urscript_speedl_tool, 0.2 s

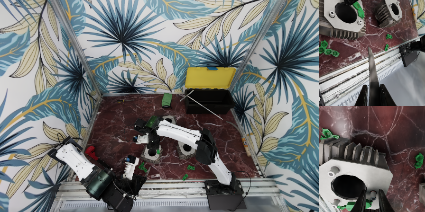R -24 773 311, 0 100 -1, 8 1 100, 19. L -70 703 122, 62 69 37, 79 -56 -27, 17. Camera 880, 1 78 62, 100 -1 0

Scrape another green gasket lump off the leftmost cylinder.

speedl(in_tool([-0.002, -0.001, 0.005, 0.00, -0.01, -0.01]), a=5) # right
rq_move(201) # right
speedl(in_tool([0.000, 0.000, 0.000, 0.00, 0.00, 0.00]), a=5) # left
rq_move(255) # left
